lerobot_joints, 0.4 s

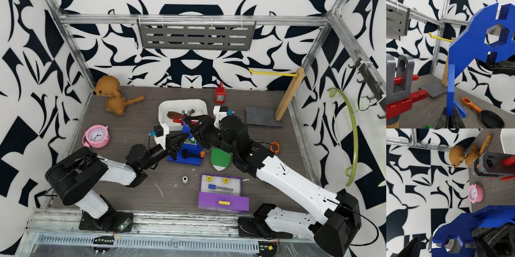R joints 45 64 53 -3 -8 81, 259 -10 321, 58 78 -25, -5 -27 -96, 55. L joints -41 91 22 81 14 -14, 273 8 237, 55 -81 20, -83 -52 19, 5. Camera -169 -36 925, 56 2 -82, 4 -100 0
{"right_j1.pos": 45.0, "right_j2.pos": 63.7, "right_j3.pos": 53.3, "right_j4.pos": -3.5, "right_j5.pos": -8.5, "right_j6.pos": 80.9, "right_grip.pos": 60, "left_j1.pos": -41.3, "left_j2.pos": 91.2, "left_j3.pos": 22.1, "left_j4.pos": 80.8, "left_j5.pos": 14.0, "left_j6.pos": -14.2, "left_grip.pos": 5}

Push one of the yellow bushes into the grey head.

{"right_j1.pos": 44.0, "right_j2.pos": 60.6, "right_j3.pos": 52.3, "right_j4.pos": -8.6, "right_j5.pos": -10.1, "right_j6.pos": 79.6, "right_grip.pos": 62, "left_j1.pos": -41.3, "left_j2.pos": 90.8, "left_j3.pos": 22.0, "left_j4.pos": 80.8, "left_j5.pos": 14.1, "left_j6.pos": -13.9, "left_grip.pos": 0}
